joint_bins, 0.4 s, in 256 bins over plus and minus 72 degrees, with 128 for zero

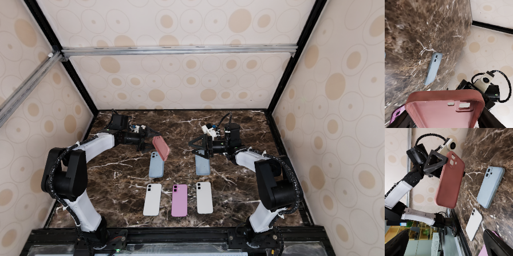R joints 13 96 49 18 -71 51, 327 -67 193, 6 99 -15, 19 -16 -97, 94. L joints -7 104 68 -19 56 -55, 392 111 157, 21 -87 -45, 34 -37 86, 74. Camera -133 -62 885, 64 0 -77, -1 -100 0

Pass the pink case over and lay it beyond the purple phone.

131 134 126 159 128 147 254 122 129 126 145 144 135 167
